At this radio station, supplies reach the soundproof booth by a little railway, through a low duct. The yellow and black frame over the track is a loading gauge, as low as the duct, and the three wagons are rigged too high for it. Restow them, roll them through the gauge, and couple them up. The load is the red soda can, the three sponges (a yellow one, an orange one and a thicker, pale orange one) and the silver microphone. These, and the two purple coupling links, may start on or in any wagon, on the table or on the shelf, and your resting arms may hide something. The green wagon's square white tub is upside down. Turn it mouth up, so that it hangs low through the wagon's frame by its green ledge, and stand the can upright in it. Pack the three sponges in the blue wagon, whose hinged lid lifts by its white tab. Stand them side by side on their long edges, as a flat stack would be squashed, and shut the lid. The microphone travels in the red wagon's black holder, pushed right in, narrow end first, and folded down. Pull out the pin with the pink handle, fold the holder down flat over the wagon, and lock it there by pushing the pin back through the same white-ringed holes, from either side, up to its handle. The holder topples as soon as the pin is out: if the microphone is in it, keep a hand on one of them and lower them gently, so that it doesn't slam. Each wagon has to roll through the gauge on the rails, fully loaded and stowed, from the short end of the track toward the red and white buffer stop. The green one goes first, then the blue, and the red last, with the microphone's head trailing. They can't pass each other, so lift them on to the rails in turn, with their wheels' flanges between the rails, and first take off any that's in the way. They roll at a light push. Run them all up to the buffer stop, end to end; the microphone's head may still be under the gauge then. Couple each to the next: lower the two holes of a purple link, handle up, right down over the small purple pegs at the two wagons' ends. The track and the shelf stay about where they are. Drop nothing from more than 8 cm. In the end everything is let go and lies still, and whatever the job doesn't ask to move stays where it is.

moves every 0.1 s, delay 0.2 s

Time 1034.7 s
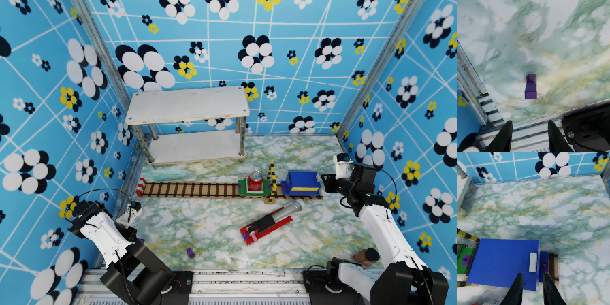C550 R598674369482568571598521504021 L405698309503600509595500468039

R502532488459492533493
R503547491462493532493
R505555496465494531500
R504561498472496526500
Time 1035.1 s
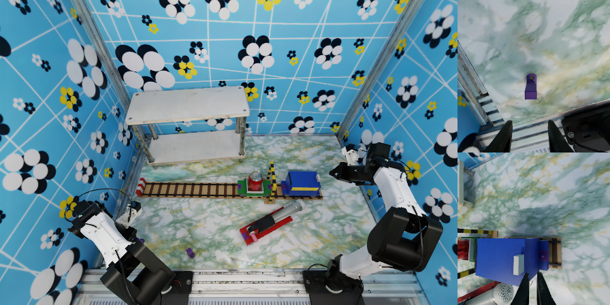C550 R607683375460582541588546493008 L405698309503600509595500468039

R502561500478497522500
R492546493484497517496
R484532487488498514500
R483512486492498510500
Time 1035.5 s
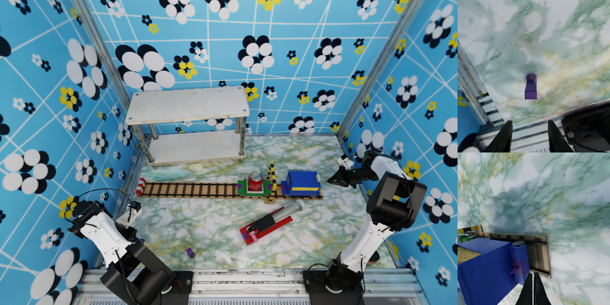C550 R613708379444581520579559482000 L405698309503600509595500468039

R484501488494499509500
R486499489495499508500
R487499488494499508500
R487499488494499508500
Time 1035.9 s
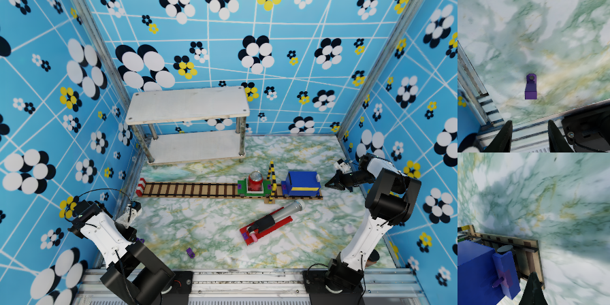C550 R612711378442580518577560481000 L405698309503600509595500468039

R486499487494499508500
R488499487493500507500
R490499488494500506500
R493500490495500504500
